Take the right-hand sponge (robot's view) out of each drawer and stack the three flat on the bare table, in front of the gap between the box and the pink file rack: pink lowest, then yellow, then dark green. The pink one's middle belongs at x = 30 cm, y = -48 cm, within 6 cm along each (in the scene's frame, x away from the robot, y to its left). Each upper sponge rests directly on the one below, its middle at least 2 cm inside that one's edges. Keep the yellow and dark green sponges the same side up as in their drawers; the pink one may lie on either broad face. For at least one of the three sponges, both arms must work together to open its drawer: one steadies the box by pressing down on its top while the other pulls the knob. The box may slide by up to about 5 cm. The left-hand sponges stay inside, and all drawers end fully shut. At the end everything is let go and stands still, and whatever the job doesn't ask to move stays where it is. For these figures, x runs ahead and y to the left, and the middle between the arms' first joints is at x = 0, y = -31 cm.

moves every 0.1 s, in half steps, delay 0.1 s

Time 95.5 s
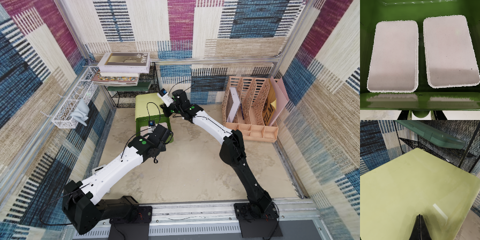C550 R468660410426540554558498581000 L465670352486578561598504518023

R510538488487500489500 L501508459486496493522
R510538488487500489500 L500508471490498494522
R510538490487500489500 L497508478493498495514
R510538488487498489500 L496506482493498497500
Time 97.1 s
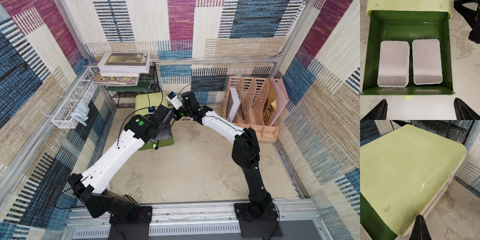C550 R484665403432551553563503578000 L471649354491584554598497520084

R577376485518510516500 L504528536474504504500
R582388484517512513500 L502538538474506504500
R594406479514514509500 L500544553474504502500
R577406485515512511500 L499544541476504503500
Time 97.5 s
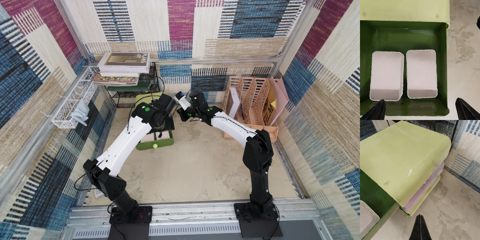C550 R495661399435553555566503575000 L473651364492588547598498521087

R578406484515512511500 L497542523478506501500
R582410482514512509500 L494540510478506501500
R595416475512512508500 L490540510480506500500
R578414481514510509500 L492538508482504500500
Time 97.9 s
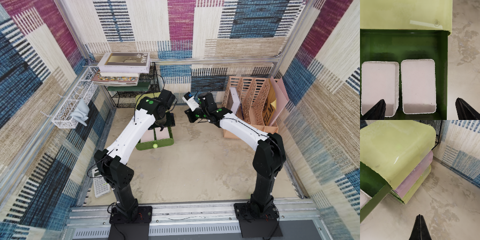C550 R507660396440556557571503571000 L473656371493591541598499520087

R578418481514510507500 L494532499484504502500
R579426476513510505500 L496522493488504501500
R591438469511512504500 L496514491490502502500
R574434473513508505500 L494512491490502502500
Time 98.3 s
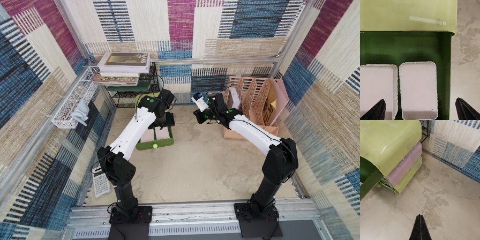C550 R519659393445559559575503566000 L473658373493592537598499519087

R577436477515510505540 L494512491490502502500
R576442475517508504540 L494514491491502504500
R585454469515508505540 L492518490489502505500
R570446476518506506540 L492520490489502505500
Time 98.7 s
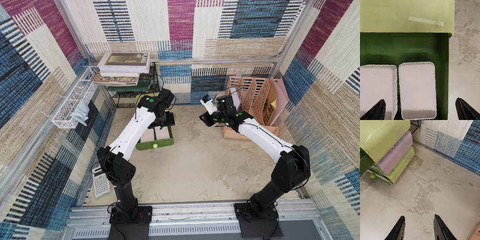C550 R531660388450562561579503562043 L473658373494592538598498519087

R567446477520506508533 L492518490489502505500
R564452473523502511514 L492518492491500504500
R571462468523502511500 L492518490491500504500
R555450480525500513500 L492518492491500504500
